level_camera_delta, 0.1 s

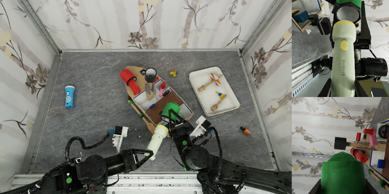R 93 612 230, -31 0 95, 10 99 3, 56. L 6 613 91, 93 20 31, 23 -97 -7, 36. Camera 858, 0 89 45, 100 0 0

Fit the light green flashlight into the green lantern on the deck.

R497483496503501523460 L502485501502500493464
